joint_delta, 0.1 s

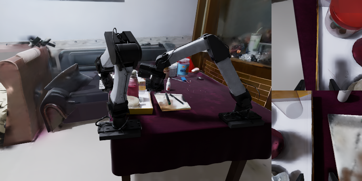R joints 73 125 99 -52 37 78, 231 101 85, 62 -2 -79, -14 -99 -8, 34. L joints 19 65 31 -24 19 20, 273 347 83, 58 -14 -80, -13 -99 8, 35. Camera -588 315 458, 91 -12 -40, -13 -99 0

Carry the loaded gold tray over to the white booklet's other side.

R467529463594490452499 L459589473636466449498
